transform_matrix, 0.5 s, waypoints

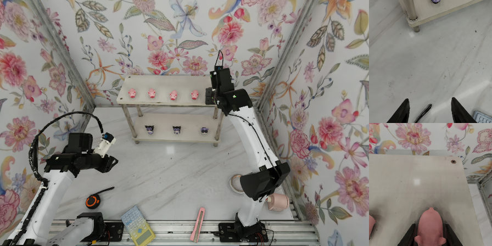R 467 -191 364, 81 -2 -59, -1 -100 2, 37. L 249 267 177, 50 -25 -83, -43 -90 1, 55. Camera -125 -57 876, 64 0 -77, 0 -100 0
right matrix: 0.586 -0.010 0.810 0.467 0.007 -1.000 -0.018 -0.191 0.810 0.016 -0.586 0.364; gripper: 0.037
left matrix: 0.750 -0.432 0.500 0.249 -0.355 -0.902 -0.247 0.267 0.558 0.008 -0.830 0.177; gripper: 0.055

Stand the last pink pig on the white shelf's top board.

right matrix: 0.589 -0.009 0.808 0.445 0.008 -1.000 -0.017 -0.192 0.808 0.016 -0.588 0.384; gripper: 0.054
left matrix: 0.750 -0.431 0.501 0.249 -0.354 -0.902 -0.246 0.266 0.558 0.007 -0.830 0.177
